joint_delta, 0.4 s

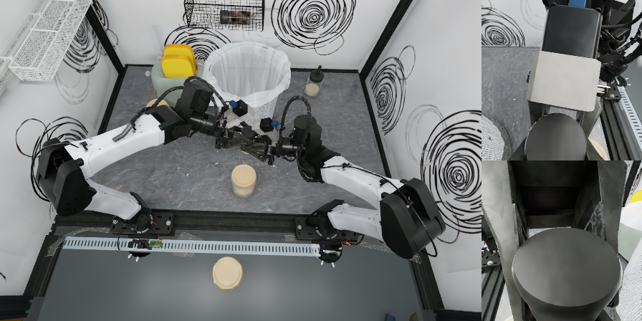R joints 33 62 26 22 -45 -12, 203 -31 217, 19 96 -19, 98 -19 2, 38. L joints -44 78 60 -17 40 23, 201 -38 259, 0 -90 -43, -100 -1 2, 39. Camera -199 -24 863, 47 1 -88, 3 -100 1

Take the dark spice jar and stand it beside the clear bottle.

R503494488494494503489 L499499497511501496522
